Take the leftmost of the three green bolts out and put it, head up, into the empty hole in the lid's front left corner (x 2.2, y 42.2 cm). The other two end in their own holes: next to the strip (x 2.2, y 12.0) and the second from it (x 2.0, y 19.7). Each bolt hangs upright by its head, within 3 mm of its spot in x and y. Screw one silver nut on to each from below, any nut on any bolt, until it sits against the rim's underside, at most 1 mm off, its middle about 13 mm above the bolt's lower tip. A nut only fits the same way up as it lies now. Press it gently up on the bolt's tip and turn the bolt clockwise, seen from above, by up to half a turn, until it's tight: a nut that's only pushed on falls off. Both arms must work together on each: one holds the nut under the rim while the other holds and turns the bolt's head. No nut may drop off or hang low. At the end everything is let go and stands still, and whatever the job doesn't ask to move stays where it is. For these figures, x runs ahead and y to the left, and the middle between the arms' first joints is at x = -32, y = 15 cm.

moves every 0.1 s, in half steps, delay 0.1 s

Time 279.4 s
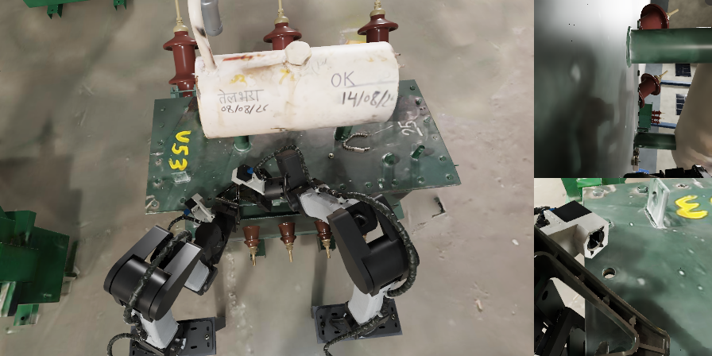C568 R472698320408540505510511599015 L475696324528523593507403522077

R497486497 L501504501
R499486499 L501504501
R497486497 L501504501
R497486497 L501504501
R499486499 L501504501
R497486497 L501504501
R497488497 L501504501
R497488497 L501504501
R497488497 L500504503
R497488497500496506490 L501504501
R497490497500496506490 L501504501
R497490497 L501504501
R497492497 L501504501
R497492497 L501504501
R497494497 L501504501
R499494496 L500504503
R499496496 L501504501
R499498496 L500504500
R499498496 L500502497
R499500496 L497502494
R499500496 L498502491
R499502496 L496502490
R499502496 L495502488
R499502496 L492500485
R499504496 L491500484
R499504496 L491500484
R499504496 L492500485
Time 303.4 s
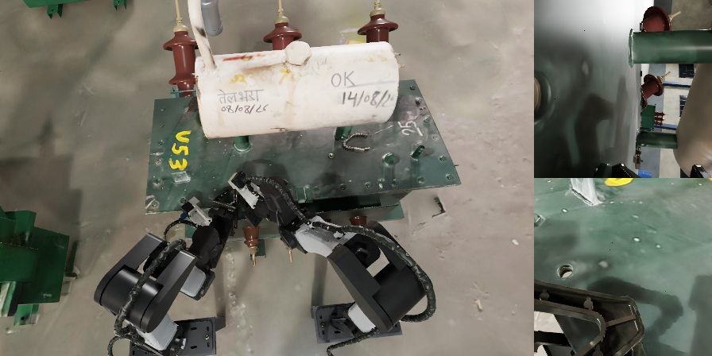C568 R474701320428551547558509581016 L473696321527525593508403524077

L500498500
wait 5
R500500500500500500530 L500498500
R500498500500500500530
R499498501500502500524
R496496498
R496496498
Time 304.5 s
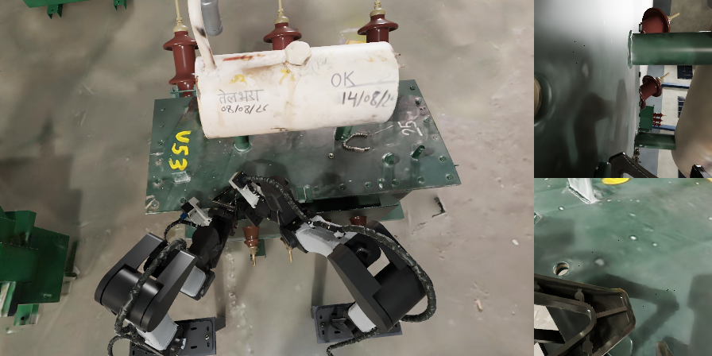C568 R475701320428551547558508581044 L473695322526525593507403524077

R496496498
R493490501501490504500
R490488504503480506500
R487484506504472507500
R483482505505466509500
R483482502507458510500
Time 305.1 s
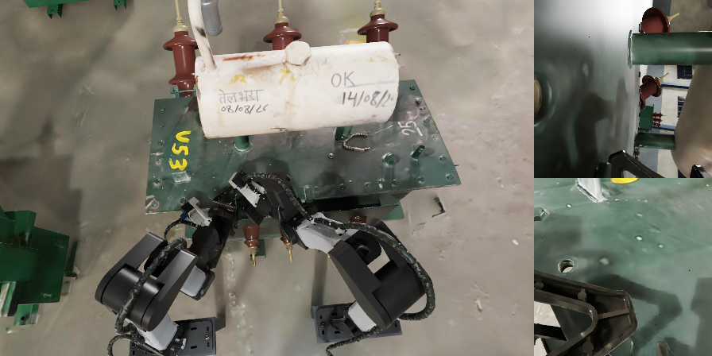C568 R475701321425551541552508585045 L473695322527525593507403524077

R483482499505452512500
R485482498505446512500
R486480494505444512500
R488482490505444512500
R489486488505444512500
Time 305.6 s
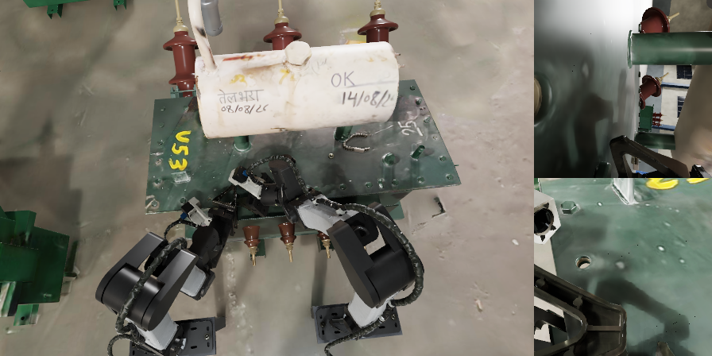C568 R474701322415549519528510595045 L473695322527524593507403524077

R489486488505442512500
R491486487505442512500 L501498499
R495488486505458512495 L501496499
R501492483504472510495
R502490485504484510500
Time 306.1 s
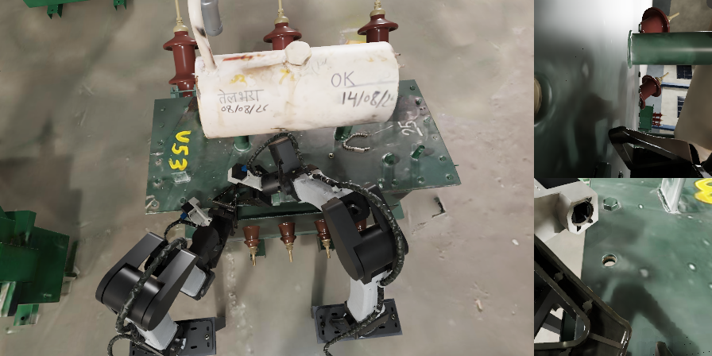C568 R472701321412547494499510599042 L473695322527524593507403524077

R499490496504492507500 L503496500
R497490503504496507460 L503496500
R495490507503498506460 L503496500
R496492504501498504482 L501494501
R497490503500498506484 L501494501
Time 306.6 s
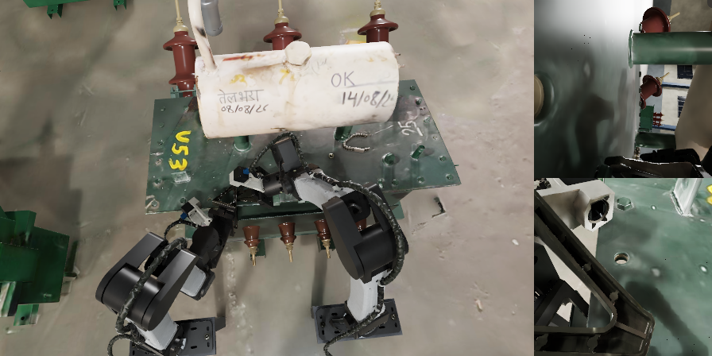C568 R473701320411545491495509599017 L473696321527525593507403524077

R497490503500498506484 L501494501
R497490503500498506484 L501494501
R497490503501514504490 L501494501
R496490504500530503490 L501494501
R497490506501544501490 L501494501
R497490508500554497490 L503494500
R498490510499558496490 L503494500
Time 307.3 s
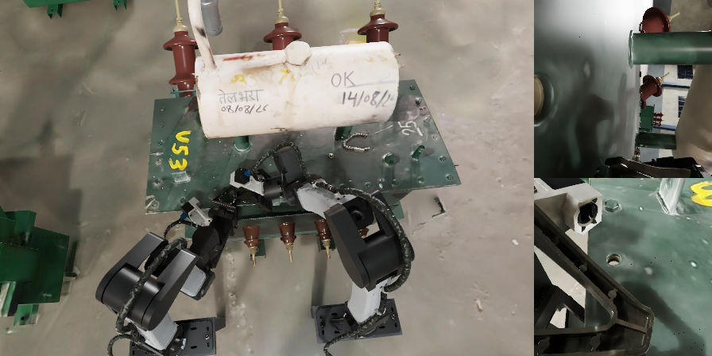C568 R473701320411545503507508599017 L473696321527525593507403524077

R499488511497560497490 L501494501
R499488511499560499490 L503494500
R502486511499562499490 L501494501
R502486511501562499490 L501494501
R502486511501562499490 L501494501
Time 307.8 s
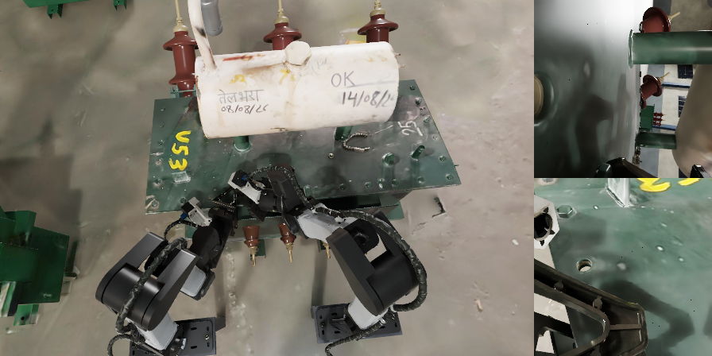C568 R473701320419548532541508591017 L473696321527525593507403524077

R504486510503546500490 L501494501
R505488509501528501490 L501494501
R504488507503516503490 L503494500
R503486506503510503490 L503494500
R500500500500500500490 L501494501
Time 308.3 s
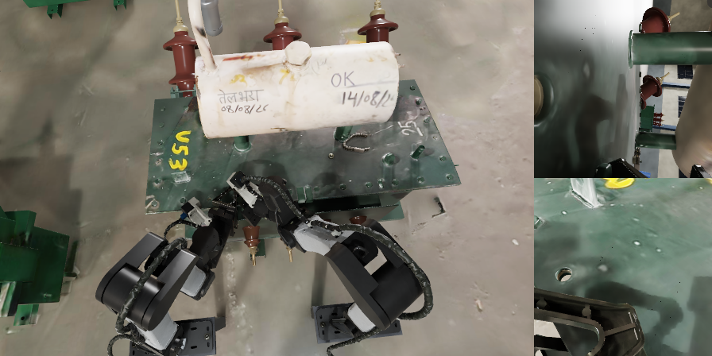C568 R474701321427550547558508581017 L473696321526525593507403524077

L503494500
L503494500
L501494501
L501494501
L501494501
L501494501
L503494500
L503492500
L501492501
L501492501
L503494500
R500500500500502500530 L503494500
R500498500500502500530 L503492500
R500498503500502500523 L503494500
R490496492 L506496500
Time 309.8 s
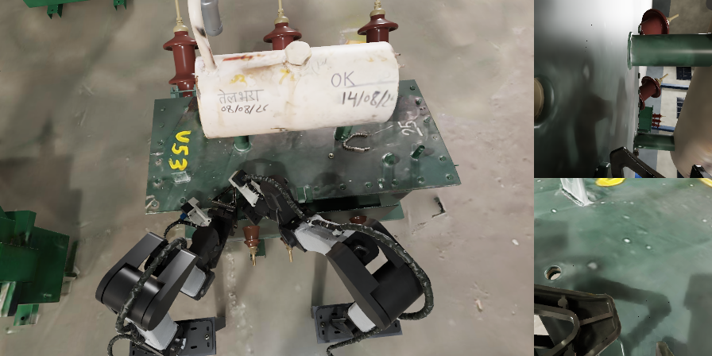C568 R475701322429551549560507580044 L472695322526524593506403524077

R490496492 L504496502
R490496492 L504494502
R488490492501488504500 L506494500
R488488492503478506500 L506496500
R485484492501468507500 L504494502
R483482494502464509500 L504494502
R483482496504458510500 L504494502
R483482496507452510500 L504494502
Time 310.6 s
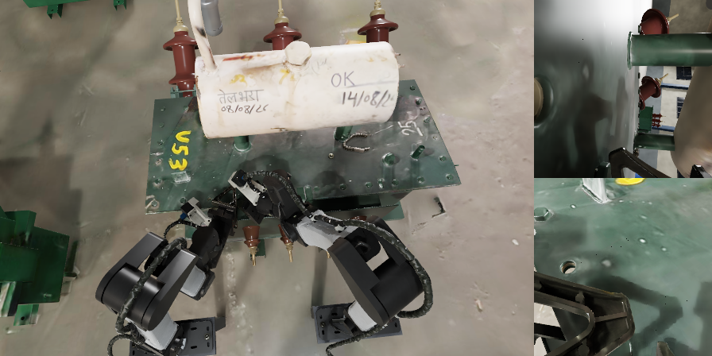C568 R474701321423551538549508587045 L472695322526524593507403523077

R485482495507448510500 L504494502
R486482494507446510500 L504494502
R488484492507444510500 L504496502
R488490490507444510500 L503496500
R491490490507444510500 L503496500
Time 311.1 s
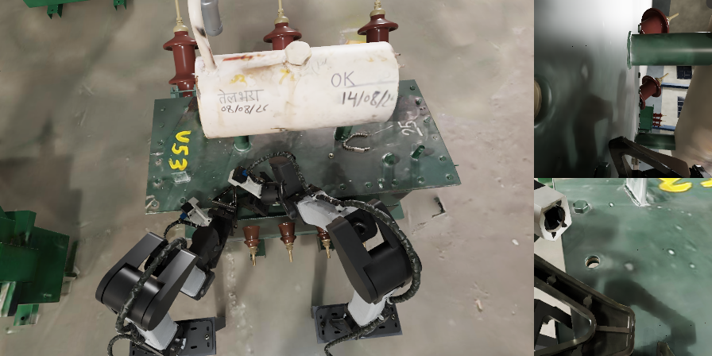C568 R473701321413548513521511597045 L472695322526524593507403523077

R492494488505444512500 L503496500
R496496487505458509495 L503496500
R502500485504474507495 L503496500
R502498485504486504500 L503496500
R500496492503494503500 L503496500
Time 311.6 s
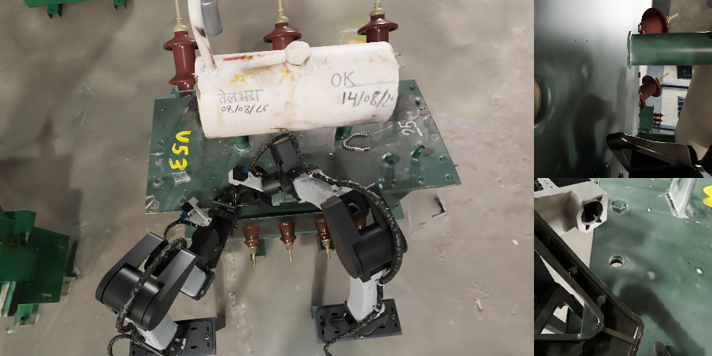C568 R472701320411544492495509599041 L472695322526524593507403523077

R499496499503496503460 L503498500
R500496503501500501460
R499496501501500501482 L503496500
R497496500499500501483
R497496500499500501483
R499496501
R499496501500516500490 L501498501
R498496504500530500490
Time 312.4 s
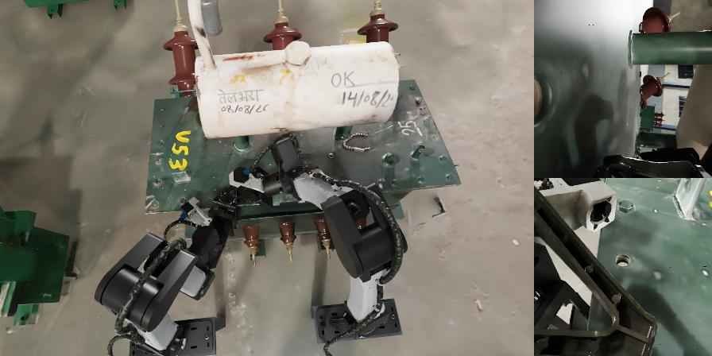C568 R472701320411544491494508599018 L473696321526525593508403524077

R498496504500544497490
R500494506499550496490
R500494506497554494490
R501494507496556496490 L503498500
R501494507497556497490 L501498499
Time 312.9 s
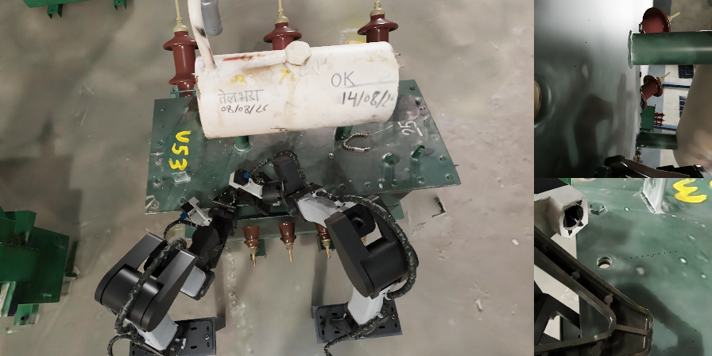C568 R472701320412545513518507598018 L473696321526525593508403524077

R501492507497556497490
R502492509497558497490
R504492507500558497490 L501498499
R504492507500544500490 L501500499
R505492506500528500490
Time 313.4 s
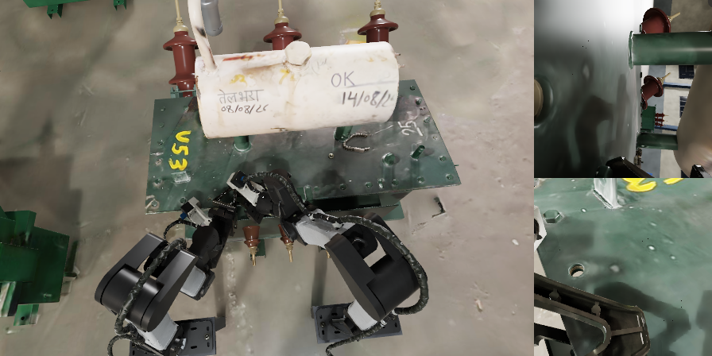C568 R473701321422548539548507587018 L473696321526525593509403524077

R504494504500516500490
R503492503501510501490
R500500500500500500490
hold
hold
